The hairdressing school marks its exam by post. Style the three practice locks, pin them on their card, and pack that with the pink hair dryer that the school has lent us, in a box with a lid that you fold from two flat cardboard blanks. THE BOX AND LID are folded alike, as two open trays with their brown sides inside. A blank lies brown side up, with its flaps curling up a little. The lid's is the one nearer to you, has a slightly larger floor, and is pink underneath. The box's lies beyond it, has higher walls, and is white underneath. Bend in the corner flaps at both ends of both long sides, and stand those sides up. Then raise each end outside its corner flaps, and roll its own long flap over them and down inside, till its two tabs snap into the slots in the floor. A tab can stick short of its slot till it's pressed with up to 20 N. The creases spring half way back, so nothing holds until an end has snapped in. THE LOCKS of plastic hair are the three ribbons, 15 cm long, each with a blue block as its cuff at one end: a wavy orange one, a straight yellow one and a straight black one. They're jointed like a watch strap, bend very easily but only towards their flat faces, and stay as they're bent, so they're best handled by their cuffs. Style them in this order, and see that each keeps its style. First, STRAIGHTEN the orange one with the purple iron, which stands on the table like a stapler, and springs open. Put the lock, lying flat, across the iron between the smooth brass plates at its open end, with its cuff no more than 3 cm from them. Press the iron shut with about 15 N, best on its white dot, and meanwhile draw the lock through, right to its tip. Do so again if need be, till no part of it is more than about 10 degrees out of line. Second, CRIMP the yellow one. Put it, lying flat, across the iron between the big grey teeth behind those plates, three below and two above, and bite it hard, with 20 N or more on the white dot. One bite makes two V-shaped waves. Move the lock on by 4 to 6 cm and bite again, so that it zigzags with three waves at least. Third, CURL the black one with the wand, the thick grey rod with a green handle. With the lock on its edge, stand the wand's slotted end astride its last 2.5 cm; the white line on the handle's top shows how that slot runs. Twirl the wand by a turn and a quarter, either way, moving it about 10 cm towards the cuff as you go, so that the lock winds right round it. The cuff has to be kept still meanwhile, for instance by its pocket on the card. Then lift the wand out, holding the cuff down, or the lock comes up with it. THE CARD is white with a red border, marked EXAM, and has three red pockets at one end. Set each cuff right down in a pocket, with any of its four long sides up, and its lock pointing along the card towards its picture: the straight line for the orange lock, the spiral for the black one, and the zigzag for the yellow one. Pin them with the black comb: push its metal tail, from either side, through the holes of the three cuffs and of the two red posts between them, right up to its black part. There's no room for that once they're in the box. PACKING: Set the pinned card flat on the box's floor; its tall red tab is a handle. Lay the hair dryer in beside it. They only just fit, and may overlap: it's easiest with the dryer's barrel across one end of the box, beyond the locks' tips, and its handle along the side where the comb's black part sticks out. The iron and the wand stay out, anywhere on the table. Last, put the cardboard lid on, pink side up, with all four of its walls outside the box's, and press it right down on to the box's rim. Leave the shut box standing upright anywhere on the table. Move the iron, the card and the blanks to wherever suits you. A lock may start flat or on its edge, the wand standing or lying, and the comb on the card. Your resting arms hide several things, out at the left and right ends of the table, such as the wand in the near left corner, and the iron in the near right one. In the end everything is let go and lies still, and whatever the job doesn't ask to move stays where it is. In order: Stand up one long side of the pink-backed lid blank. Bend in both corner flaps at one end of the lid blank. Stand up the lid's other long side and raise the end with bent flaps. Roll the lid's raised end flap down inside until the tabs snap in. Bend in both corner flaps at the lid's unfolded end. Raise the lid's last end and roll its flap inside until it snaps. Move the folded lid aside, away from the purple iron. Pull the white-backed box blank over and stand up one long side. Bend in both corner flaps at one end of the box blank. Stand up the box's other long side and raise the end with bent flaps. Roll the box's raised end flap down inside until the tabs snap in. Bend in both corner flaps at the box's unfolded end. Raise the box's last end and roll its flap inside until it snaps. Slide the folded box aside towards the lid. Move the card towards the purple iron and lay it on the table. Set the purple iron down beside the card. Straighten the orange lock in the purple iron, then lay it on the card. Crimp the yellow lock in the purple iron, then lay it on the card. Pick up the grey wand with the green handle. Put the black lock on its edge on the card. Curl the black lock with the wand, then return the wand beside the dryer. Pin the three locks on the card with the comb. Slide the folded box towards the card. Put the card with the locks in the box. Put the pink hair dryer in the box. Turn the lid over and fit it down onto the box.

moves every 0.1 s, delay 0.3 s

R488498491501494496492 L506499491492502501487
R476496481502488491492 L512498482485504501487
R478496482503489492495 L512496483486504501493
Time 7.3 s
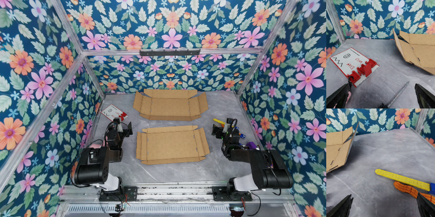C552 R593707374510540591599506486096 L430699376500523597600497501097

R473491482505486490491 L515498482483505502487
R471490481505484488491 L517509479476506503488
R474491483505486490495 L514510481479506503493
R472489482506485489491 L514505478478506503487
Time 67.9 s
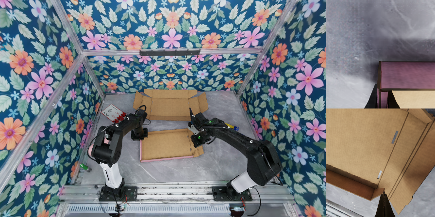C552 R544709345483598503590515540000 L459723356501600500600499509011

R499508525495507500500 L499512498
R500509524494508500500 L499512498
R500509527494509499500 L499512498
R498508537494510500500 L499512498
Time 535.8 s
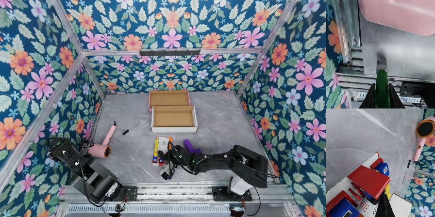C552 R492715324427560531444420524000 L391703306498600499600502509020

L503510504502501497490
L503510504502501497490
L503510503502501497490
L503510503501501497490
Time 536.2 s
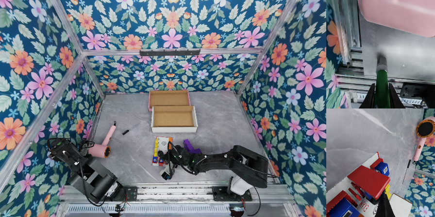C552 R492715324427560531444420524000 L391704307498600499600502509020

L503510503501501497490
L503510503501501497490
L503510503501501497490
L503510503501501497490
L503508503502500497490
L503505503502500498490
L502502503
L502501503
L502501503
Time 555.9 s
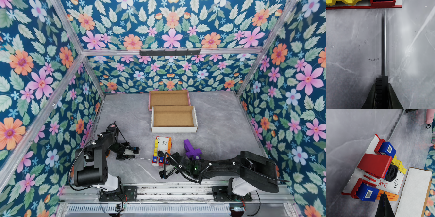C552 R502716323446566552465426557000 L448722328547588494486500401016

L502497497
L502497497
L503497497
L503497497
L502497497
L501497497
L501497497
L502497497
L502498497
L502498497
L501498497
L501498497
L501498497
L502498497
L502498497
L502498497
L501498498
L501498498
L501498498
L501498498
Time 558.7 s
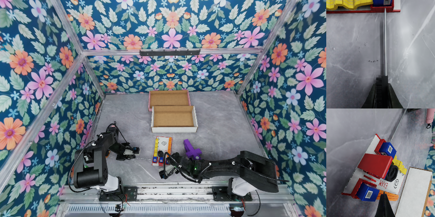C552 R502716323446566552465426557000 L449721327549587494487500401016

L502500499
L502500499
L503500499
L503500499
L503500499
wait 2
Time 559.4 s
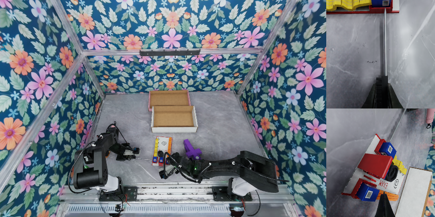C552 R502716323446566552465426557000 L449721326549587494487500401016

hold
hold
hold
hold
hold
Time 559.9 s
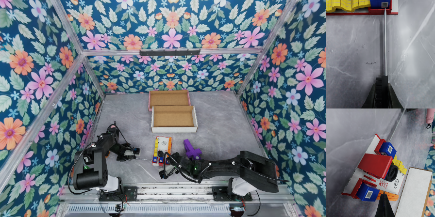C552 R502716323446566552465426557000 L450721326549587493487500401016

hold
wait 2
L501501501
L502500501
L503500500
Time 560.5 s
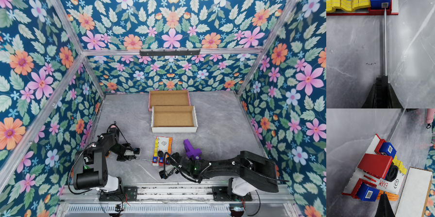C552 R502716323446566552465426557000 L450721326549587494487500401016

L503500500
L503500500
L503500500
L505500501
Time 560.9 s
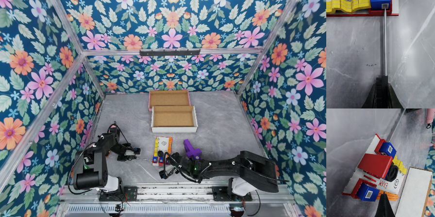C552 R502716323446566552465426557000 L451721326549587494487500401016

L507500500
L508500500
L508500500
L505500501
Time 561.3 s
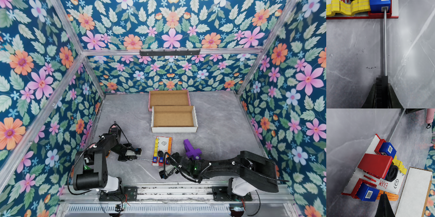C552 R502716323446566552465426557000 L453721326549587493486500401016

L502500501
hold
hold
hold
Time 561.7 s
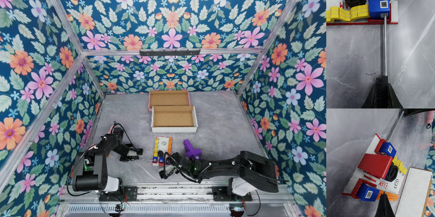C552 R502716323446566552465426557000 L454721325549587493486500401016

R500503499
R500506499
R501509498
R502511498
R505512496499499499500
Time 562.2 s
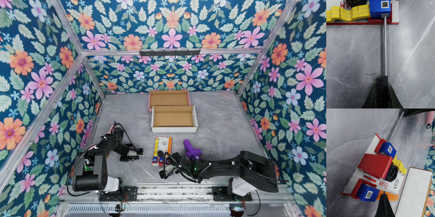C552 R501717323446566552465426557000 L454721325549587494487500401016

R506512496499499498500
R505509496
R505508497
R505508497499500497500 L505500500
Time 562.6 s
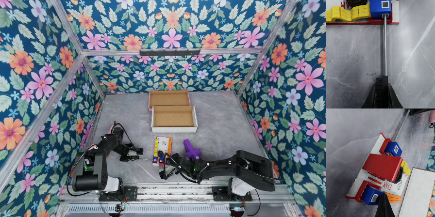C552 R502719323446566552465426557000 L454721326549587494487500401016

R506508497499500497500 L510500499
R506508497499500497500 L513500499
R505508496499499497500 L515500499
R505508496499499497500 L515500499
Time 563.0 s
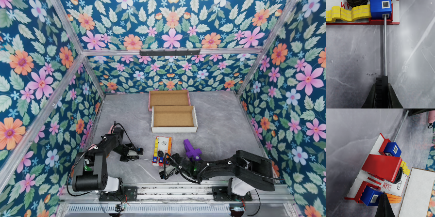C552 R502719323445566552465426557000 L456721325549587494487500401016

R505508496499499497500 L515500499
R506508496499500497500 L515500499
R506508496499500497500 L515500499
R506508496499500497500 L515500499
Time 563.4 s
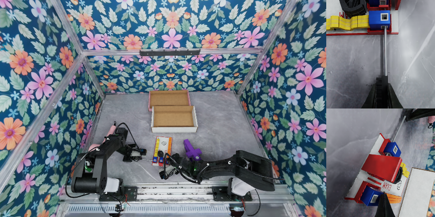C552 R502719323445566552465426557000 L460721325548587494486501401016

R505508496498499497500 L515500499
R505508496498499497500 L514500499
R505508496498499497500 L514500499
R506508497499500496500 L514501499
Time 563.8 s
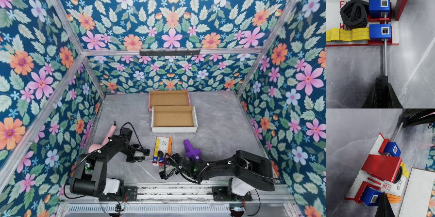C552 R502719323445565552465425557000 L465721324549587494486500401016

R506508497499500496500 L514501499
R506508497499500496500 L514501500
R505508497498500497500 L514501500
R505508497498499497500 L513501500
